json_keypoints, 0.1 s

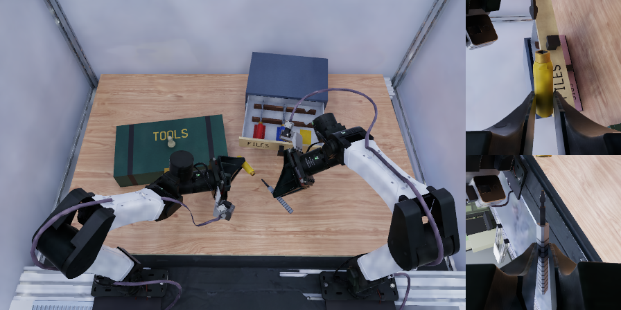R 199 -88 179, -14 84 -53, 34 -46 -82, 12. L 282 10 168, 26 -94 -21, -16 17 -97, 18. Camera -176 13 974, 52 2 -85, 1 -100 -1
{"right": {"points": [215.3, -188.4, 242.8, 193.3, -80.6, 192.3, 204.0, -95.3, 166.3]}, "left": {"points": [251.2, 123.7, 192.5, 279.0, 13.6, 149.3, 285.1, 7.3, 186.1]}}

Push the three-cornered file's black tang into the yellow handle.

{"right": {"points": [219.0, -186.8, 244.4, 199.0, -81.5, 189.5, 205.9, -90.7, 173.1]}, "left": {"points": [251.2, 118.6, 194.8, 278.1, 5.5, 163.7, 280.4, 2.4, 183.3]}}
